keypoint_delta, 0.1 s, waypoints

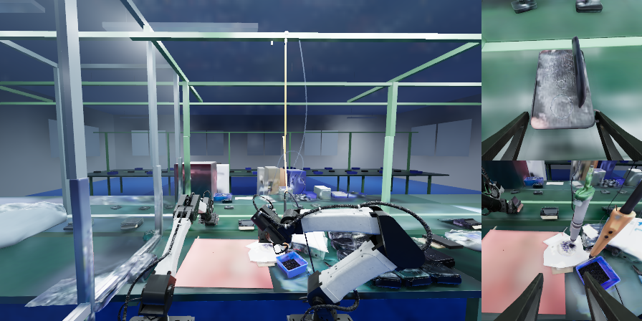R 121 362 632, -1 47 88, 100 0 1, 56. L -232 518 1063, 3 67 74, 100 0 -4, 93. Camera 562, 0 6 100, 100 0 0

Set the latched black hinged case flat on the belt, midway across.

R499501500498500501507498499 L500494497505502499496502499
